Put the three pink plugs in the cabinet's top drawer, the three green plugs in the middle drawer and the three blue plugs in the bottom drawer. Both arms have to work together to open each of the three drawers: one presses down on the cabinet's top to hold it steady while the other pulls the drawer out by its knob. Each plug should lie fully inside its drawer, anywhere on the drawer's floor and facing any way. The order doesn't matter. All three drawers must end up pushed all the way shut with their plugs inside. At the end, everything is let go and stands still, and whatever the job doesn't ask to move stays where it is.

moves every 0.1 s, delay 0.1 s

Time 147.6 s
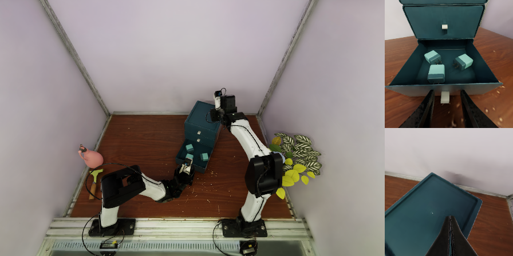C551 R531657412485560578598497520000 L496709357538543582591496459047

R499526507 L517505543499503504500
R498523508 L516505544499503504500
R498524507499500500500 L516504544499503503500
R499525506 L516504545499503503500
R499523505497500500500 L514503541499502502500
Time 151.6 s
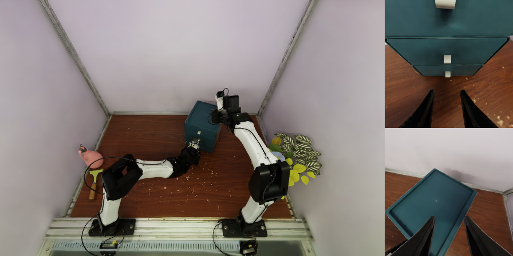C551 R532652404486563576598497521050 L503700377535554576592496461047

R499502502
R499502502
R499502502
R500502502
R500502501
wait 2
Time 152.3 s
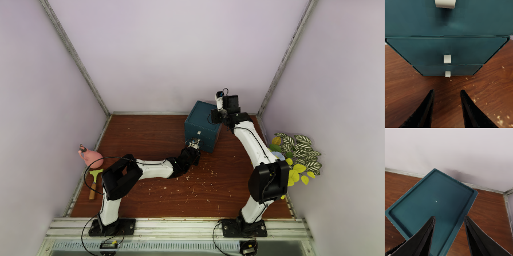C551 R532653405485563576598497521050 L503700377535554576592496461047

hold
hold
hold
hold
hold
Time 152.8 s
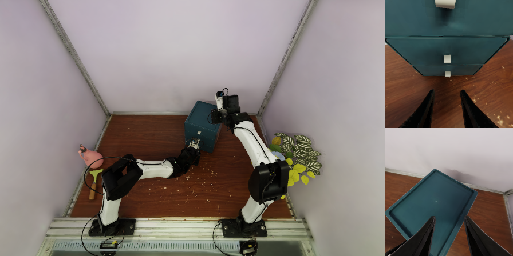C551 R532653405485563576598497521050 L503700377535554576592496461047

hold
hold
hold
hold
hold
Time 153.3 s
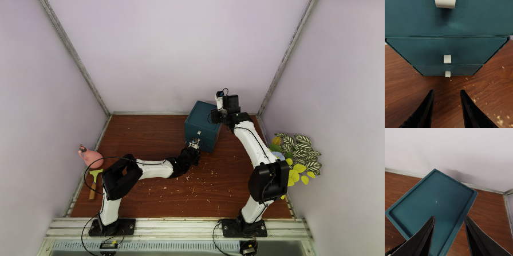C551 R532653405485563576598497521050 L503700377535554576592496461047

hold
hold
hold
hold
hold
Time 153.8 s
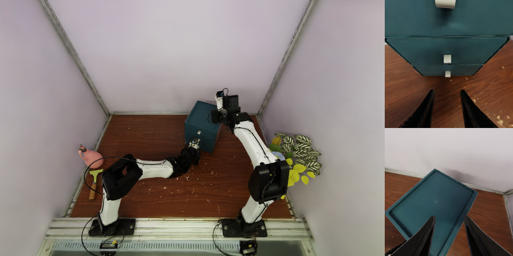C551 R532653405485563576598497521050 L503700377535554576592496461047

done
